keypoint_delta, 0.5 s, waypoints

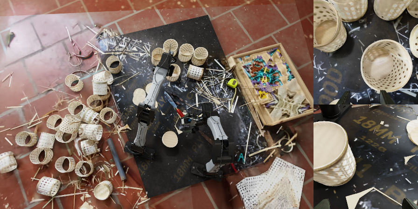R 168 1320 224, -83 56 -9, -10 1 99, 83. L 66 1253 589, 17 86 48, 94 0 -33, 34. Camera 1423, 0 96 26, 100 0 0

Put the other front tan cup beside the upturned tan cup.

R498512511488479502488481493 L498516501493504496502504493
